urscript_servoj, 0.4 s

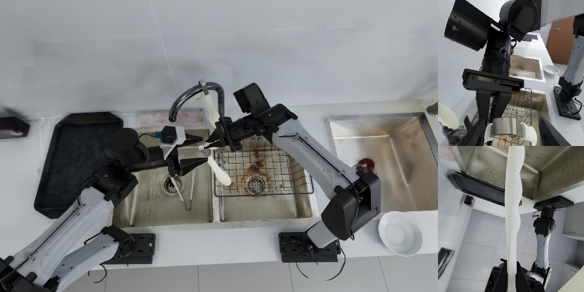R joints 32 101 87 -46 -53 108, 274 24 242, -17 84 -52, -90 -34 -26, 8. L joints -30 63 44 6 47 5, 234 38 306, 22 -96 -15, -97 -23 6, 60. Camera 10 -13 885, 37 0 -93, -1 -100 -1
servoj([0.5663, 1.7570, 1.5174, -0.8015, -0.9244, 1.8905]) # right
rq_move(233) # right
servoj([-0.5153, 1.1056, 0.7715, 0.1110, 0.8206, 0.0955]) # left
rq_move(93) # left

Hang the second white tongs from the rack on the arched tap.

servoj([0.5671, 1.7486, 1.5196, -0.8042, -0.9296, 1.8844]) # right
rq_move(255) # right
servoj([-0.5146, 1.1050, 0.7882, 0.1167, 0.8039, 0.0916]) # left
rq_move(94) # left
